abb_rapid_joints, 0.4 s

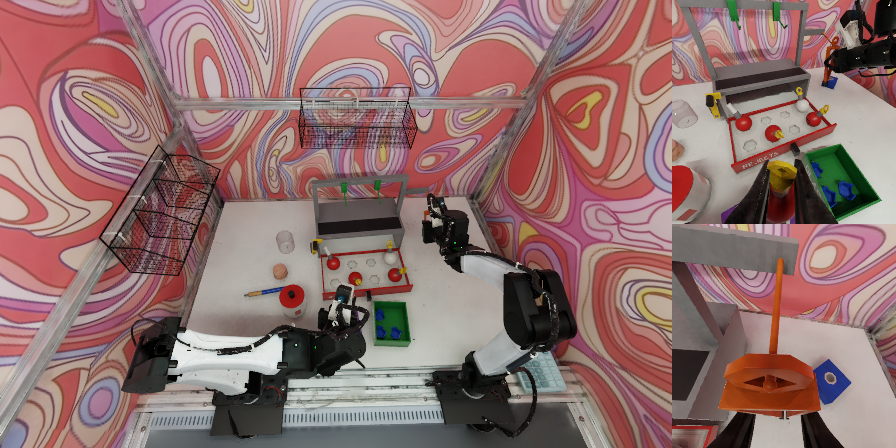R joints 6 93 51 16 3 -5, 472 -266 160, 89 4 -45, 9 -99 10, 35. L joints -86 65 39 -9 -59 -34, 165 33 214, 88 -35 -31, -35 -93 3, 21. Camera -140 69 891, 64 -1 -77, -2 -100 -1
T_ROB_R: MoveAbsJ [5.8,93.2,51.4,15.7,2.9,-4.7], vmax, fine, tool0;
T_ROB_R: g_MoveTo 35.1;
T_ROB_L: MoveAbsJ [-86.0,65.2,39.2,-9.4,-59.4,-33.5], vmax, fine, tool0;
T_ROB_L: g_MoveTo 21.1;

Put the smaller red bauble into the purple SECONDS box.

T_ROB_R: MoveAbsJ [5.8,93.3,51.6,15.9,2.9,-4.7], vmax, fine, tool0;
T_ROB_R: g_MoveTo 31.4;
T_ROB_L: MoveAbsJ [-93.3,64.3,32.8,-8.1,-68.6,-39.2], vmax, fine, tool0;
T_ROB_L: g_MoveTo 19.2;
